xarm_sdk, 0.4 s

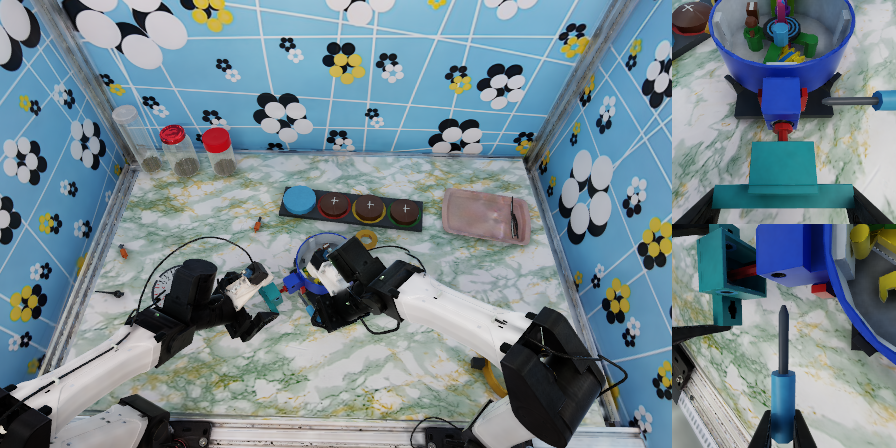R 211 3 101, 0 58 -82, 50 -71 -50, 13. L 252 122 90, 46 -62 -63, -81 -59 -1, 79. Camera -93 -31 884, 56 1 -83, 2 -100 1
right.set_servo_cartesian([211.2, 3.3, 100.6, -148.6, -17.1, 25.3])
right.set_gripper_position(121)
left.set_servo_cartesian([252.3, 122.2, 90.1, -179.1, -51.0, -54.5])
left.set_gripper_position(729)

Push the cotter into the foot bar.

right.set_servo_cartesian([211.5, 3.5, 100.7, -148.6, -17.2, 25.2])
right.set_gripper_position(0)
left.set_servo_cartesian([262.0, 111.0, 89.4, -179.2, -51.0, -54.2])
left.set_gripper_position(354)
